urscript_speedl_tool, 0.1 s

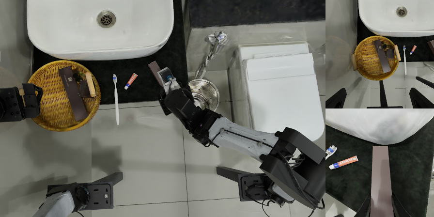R 9 788 215, -40 60 69, 87 1 50, 27. L -319 525 127, -1 87 49, 100 -1 5, 95. Camera 837, 0 98 18, 100 0 0

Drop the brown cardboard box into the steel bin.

speedl(in_tool([0.022, -0.009, -0.048, 0.00, 0.00, 0.00]), a=5) # right
rq_move(186) # right
speedl(in_tool([0.000, 0.000, 0.000, 0.00, 0.00, 0.00]), a=5) # left
rq_move(0) # left
